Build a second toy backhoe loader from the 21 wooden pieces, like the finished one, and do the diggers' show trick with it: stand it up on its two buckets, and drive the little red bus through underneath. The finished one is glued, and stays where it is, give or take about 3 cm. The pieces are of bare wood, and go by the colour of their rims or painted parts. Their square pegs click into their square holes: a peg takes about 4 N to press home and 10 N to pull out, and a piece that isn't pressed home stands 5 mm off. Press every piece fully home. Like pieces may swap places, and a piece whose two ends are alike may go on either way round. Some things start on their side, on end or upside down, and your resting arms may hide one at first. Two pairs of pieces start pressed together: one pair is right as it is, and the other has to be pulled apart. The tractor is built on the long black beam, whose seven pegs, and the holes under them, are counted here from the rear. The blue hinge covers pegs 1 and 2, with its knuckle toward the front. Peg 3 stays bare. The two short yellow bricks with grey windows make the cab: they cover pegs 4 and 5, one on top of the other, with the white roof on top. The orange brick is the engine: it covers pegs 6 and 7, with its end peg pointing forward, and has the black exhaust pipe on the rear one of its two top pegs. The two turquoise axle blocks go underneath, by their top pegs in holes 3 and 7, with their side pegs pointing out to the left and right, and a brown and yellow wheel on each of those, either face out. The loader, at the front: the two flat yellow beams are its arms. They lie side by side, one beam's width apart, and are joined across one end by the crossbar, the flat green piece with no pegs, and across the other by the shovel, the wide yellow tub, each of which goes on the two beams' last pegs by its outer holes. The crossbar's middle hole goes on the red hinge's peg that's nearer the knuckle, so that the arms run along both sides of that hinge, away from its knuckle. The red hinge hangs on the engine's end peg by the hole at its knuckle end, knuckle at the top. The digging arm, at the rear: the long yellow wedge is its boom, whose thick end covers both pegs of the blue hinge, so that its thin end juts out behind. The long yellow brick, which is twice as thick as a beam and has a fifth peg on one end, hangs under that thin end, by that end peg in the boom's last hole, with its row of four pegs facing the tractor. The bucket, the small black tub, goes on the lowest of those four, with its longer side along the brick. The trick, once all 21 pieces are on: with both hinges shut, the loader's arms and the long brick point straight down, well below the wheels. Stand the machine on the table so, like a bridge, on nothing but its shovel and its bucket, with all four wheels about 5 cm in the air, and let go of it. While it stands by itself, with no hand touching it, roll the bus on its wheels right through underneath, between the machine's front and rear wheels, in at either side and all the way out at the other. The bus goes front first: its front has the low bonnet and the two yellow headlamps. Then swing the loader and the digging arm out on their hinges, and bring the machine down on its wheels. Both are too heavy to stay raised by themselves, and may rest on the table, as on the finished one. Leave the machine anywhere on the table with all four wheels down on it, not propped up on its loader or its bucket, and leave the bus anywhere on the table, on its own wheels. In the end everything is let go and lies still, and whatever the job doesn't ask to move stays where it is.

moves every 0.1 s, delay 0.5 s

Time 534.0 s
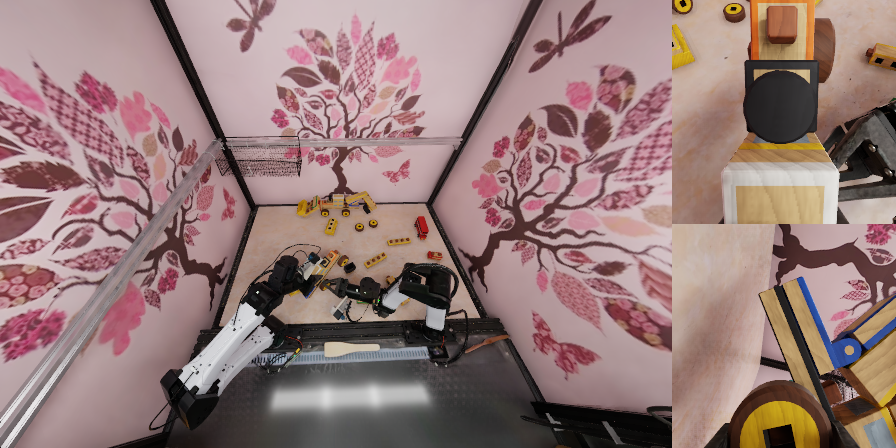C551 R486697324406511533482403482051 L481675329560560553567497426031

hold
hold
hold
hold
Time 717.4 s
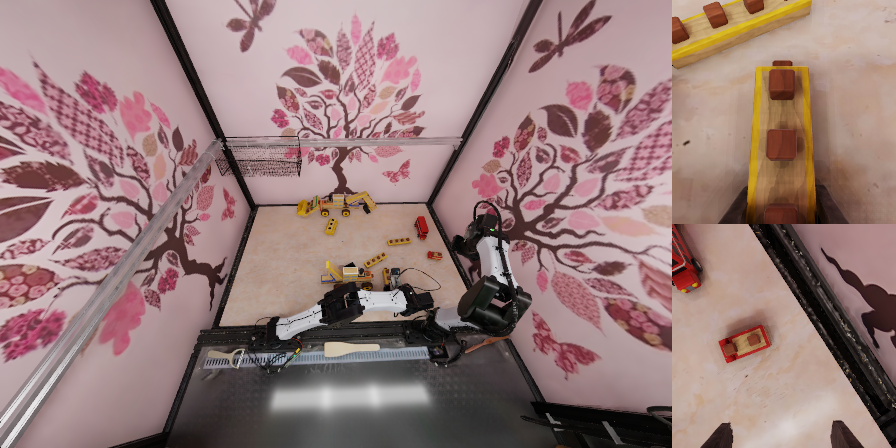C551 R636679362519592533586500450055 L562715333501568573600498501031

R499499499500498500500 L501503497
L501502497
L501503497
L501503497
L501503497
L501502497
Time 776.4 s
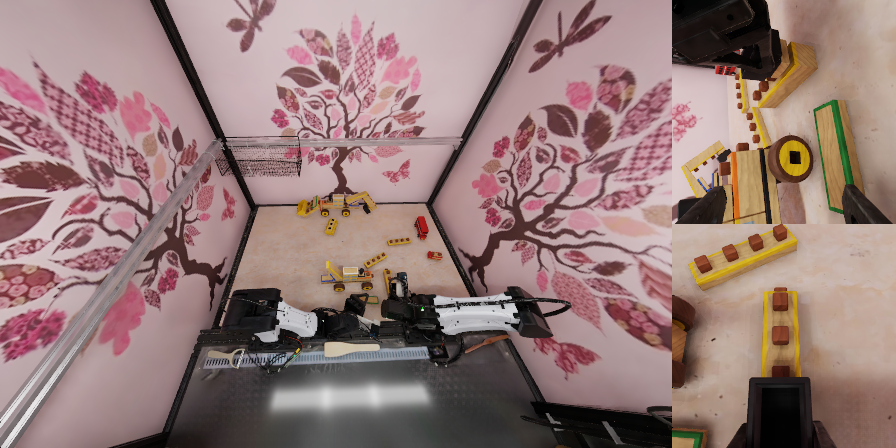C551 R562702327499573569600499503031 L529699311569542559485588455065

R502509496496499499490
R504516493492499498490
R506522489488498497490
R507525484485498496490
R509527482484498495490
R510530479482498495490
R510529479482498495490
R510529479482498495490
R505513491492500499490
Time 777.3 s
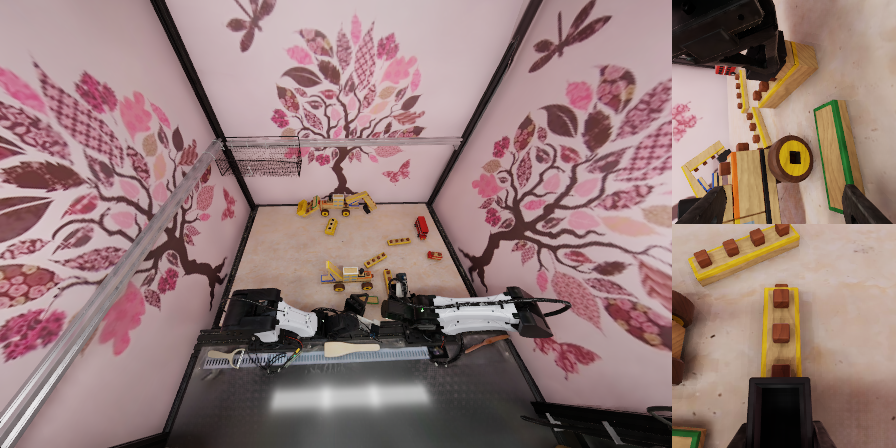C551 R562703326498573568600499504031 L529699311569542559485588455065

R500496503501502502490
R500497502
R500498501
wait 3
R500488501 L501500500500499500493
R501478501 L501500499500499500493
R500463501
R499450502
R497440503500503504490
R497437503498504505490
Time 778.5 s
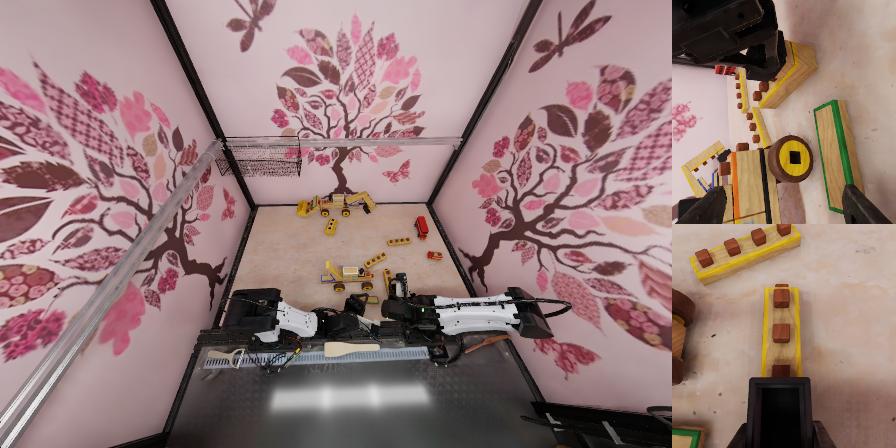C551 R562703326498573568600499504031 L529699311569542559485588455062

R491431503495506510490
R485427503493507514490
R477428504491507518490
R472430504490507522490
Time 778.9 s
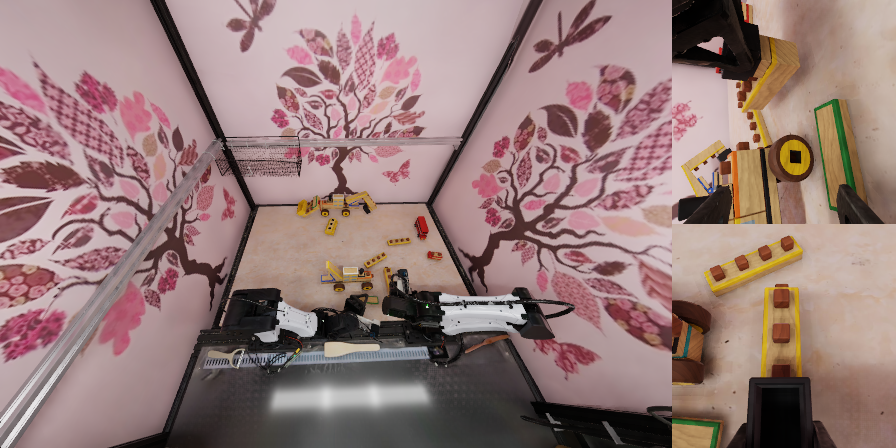C551 R560694326496574567600501504031 L529699311568542559485588455059

R467436506489507525490
R463439507488507528490
R458442511488506531490
R455444513489505534490
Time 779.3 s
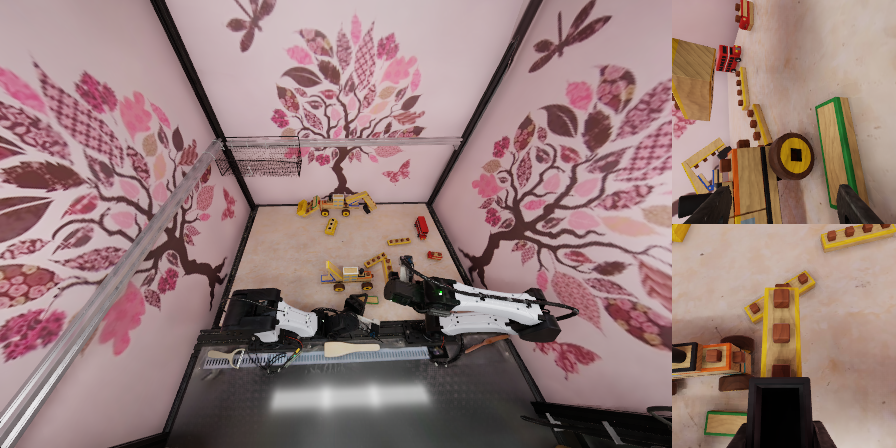C551 R554670328489577563598517497031 L528698311568542560486588455059

R451446518490503538490
R446445521492502542490
R443447528494500546490 L500492503498499498500
R441447532497498550490 L500484507495498496500
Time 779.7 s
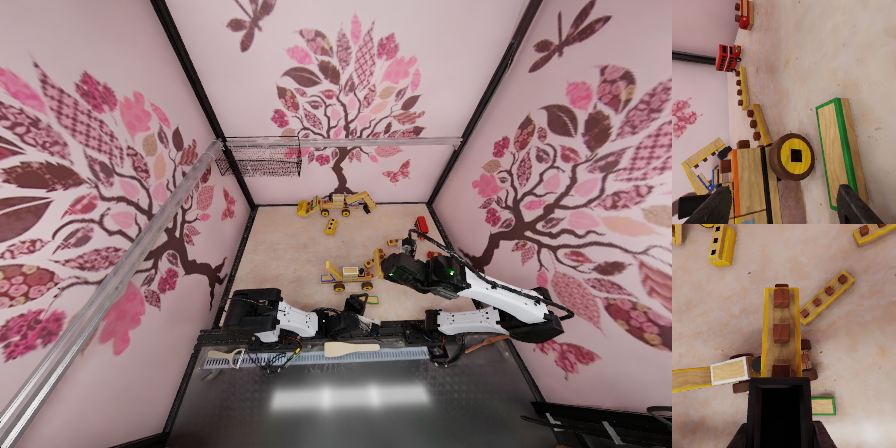C551 R543652332474580555590540484031 L529699311568542560486588455059

R443453538501495554490 L499467512490496492500
R445462542504492556490 L499452515485495488500
R455477542509487556490 L498441519479494484500
R464478540516484559490 L497441519474494483500
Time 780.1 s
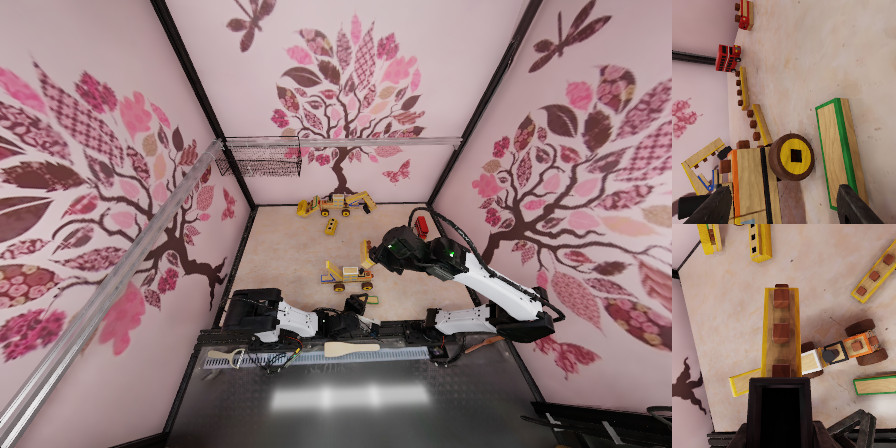C551 R533644337457576548575560472031 L529699311568542560485588454059

R475484532522482554490 L494448521469493482500
R483489525526481550490 L492454520466493482500
R489493519526484542490 L491459520464493480500
R494499513525486534490 L490460519462493478500
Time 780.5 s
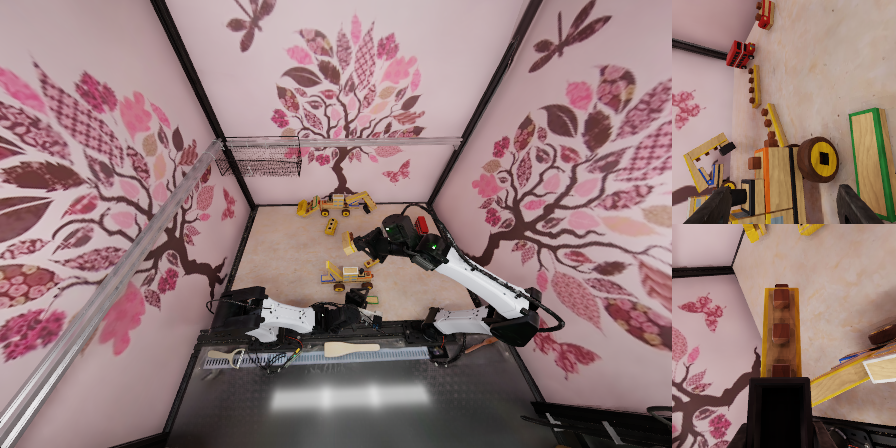C551 R519649352430557543542582461031 L530684316569539560500584445059

R497492506523489527490 L488459519461493475500
R498477501523491522490 L487458519460493473500
R497459499523493519490 L485459518459493471500
R496452499522495516490 L484461517459493469500
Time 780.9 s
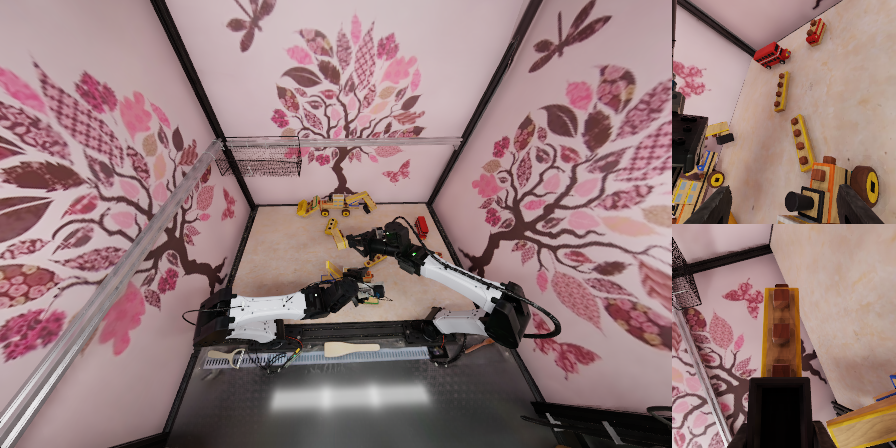C551 R515659360414533540518591464031 L529666325571538559523566429059

R498459500518496512490 L481466516458493468500
R499471500514497509490 L480469516457493467500
R500478500512498507490 L477474514456494466500
R501481500511498506490 L476477513456495464500
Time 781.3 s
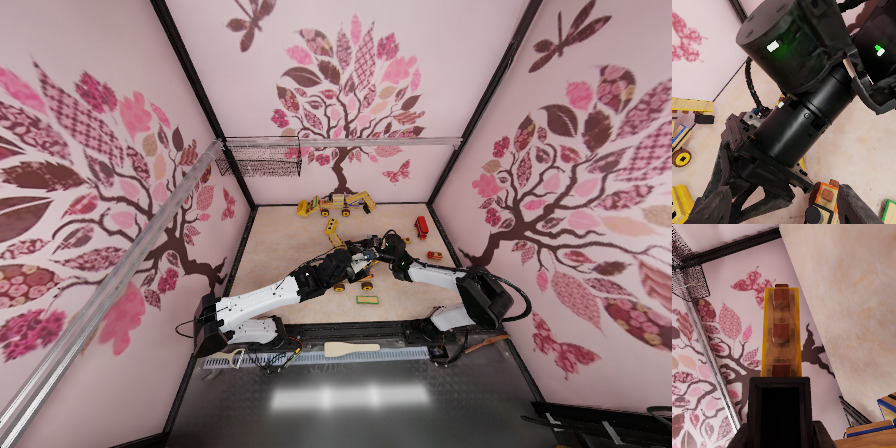C551 R514672363408516535505595468031 L524649336574539555550524416059

R501478500511499506490 L473485510456496463500
R500475500511499506490 L471488507456496462500
R500474500511499506490 L468495502458498462500
R500474500511499506490 L467502498459499462500
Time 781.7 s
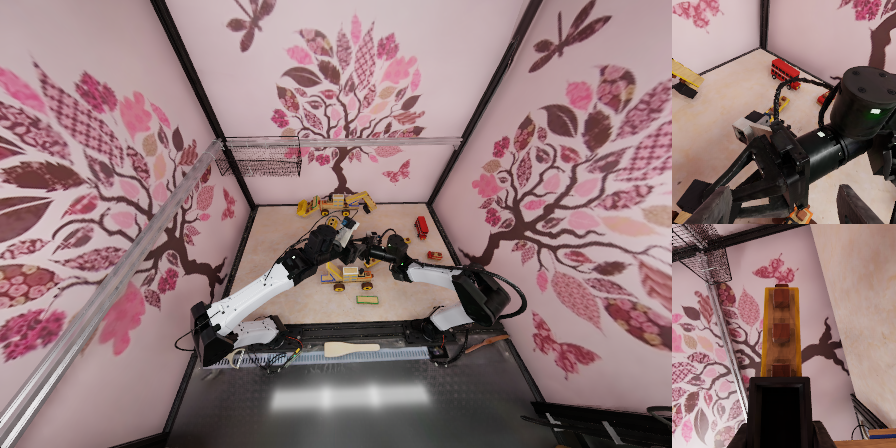C551 R513669363406509534500597475031 L516639346578534553562473426059

R500475500510499506490 L466513494460501463500
R500475500510499506490 L467519491462502463500
R500476500510499505490 L472528488468504467500
R500476500510499505490 L477533486473505471500
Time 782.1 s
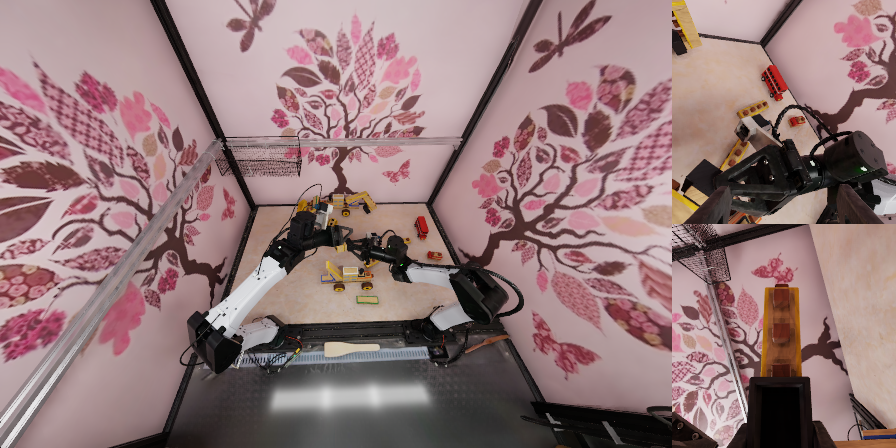C551 R514670363406508534500597475031 L505638354581528552552426458059

R500476500510499505490 L492528488483507478500
R500476500510499505490 L503522492492508484500
R500476500510499505490 L509511496500507490500
R500476500510499505490 L510508498504506494500
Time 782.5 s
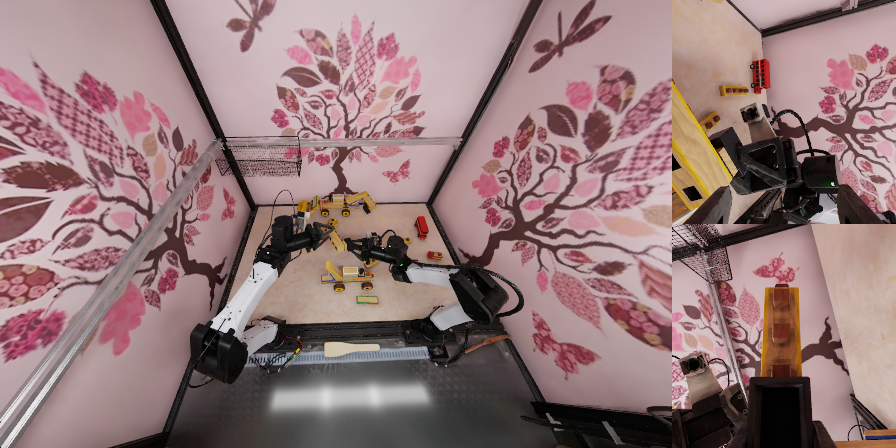C551 R514669363406508534499597475031 L493646356584521551527404495059

R500477500510499505490 L508501496505505496500
R500480500509499504490 L505499494506505498500
R500483501507499503490 L503499493504504499500
R500487501505500502490 L502501492503504499500
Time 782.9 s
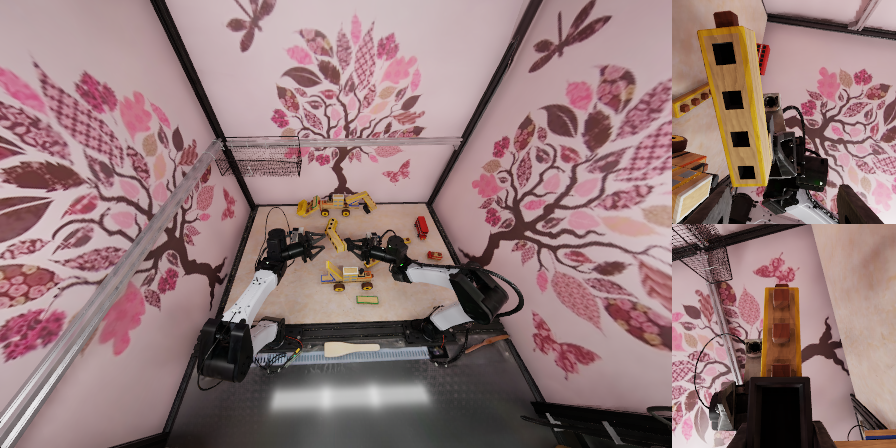C551 R514669363406508534499597476031 L488660355587514547505402520059

R500488501505500502490 L502502492502504500500
R500488501504500502490 L502503492503504500500
R500488501504500502490 L502503492502504500500
R500488501504500502490 L502503492502504500500
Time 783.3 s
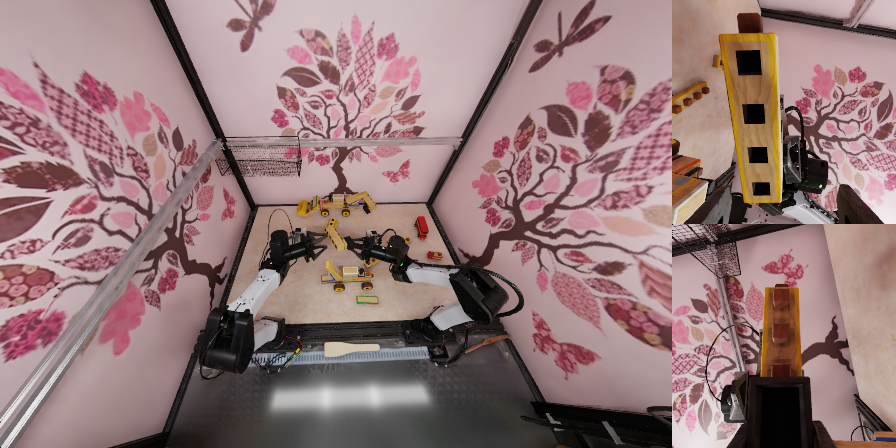C551 R513666363406504533497598480031 L490659356588511547503402517059

R500489501504500502490 L502503492502504500500
R500489501504500502490 L502503492502504500500
R500489501504500502490 L502503492502504500500
R500489501504500502490 L501503493502504500500
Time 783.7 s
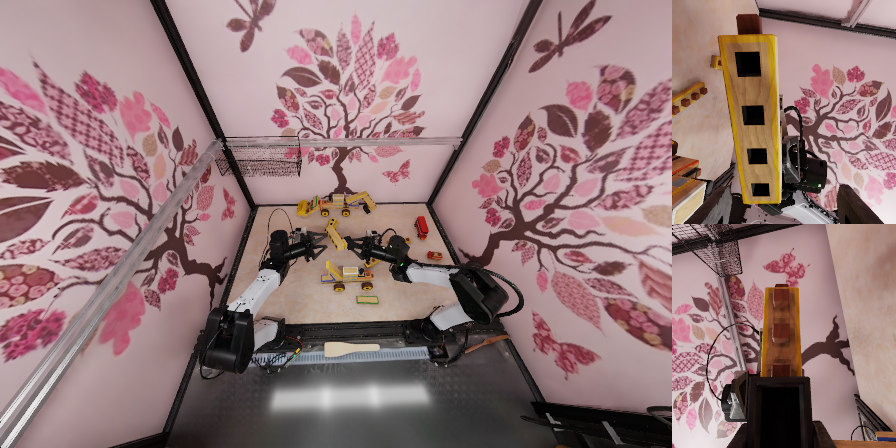C551 R514666363406503533497598480031 L490659356588510547503402517059

R500489501504500502490 L501502494502503500500
R500490501504500502490 L500500497503502500500
R500491501503500501490
R500491501503500501490
R500492501
R500492501
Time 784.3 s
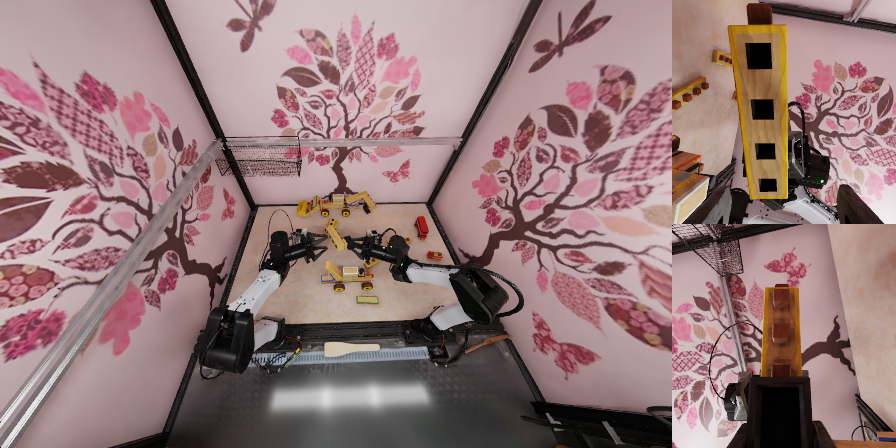C551 R514665363406503533496598481031 L490660355589510544503402518059

R500492501
R500492501
R500492501
R500492501
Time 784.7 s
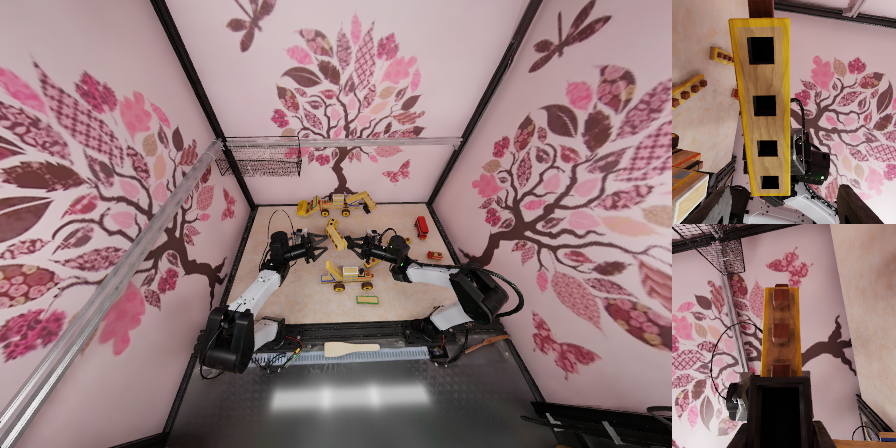C551 R513665363405502533496598481031 L490660354590509543502401516059

R500492501
R500492501
R500493501
R500495500
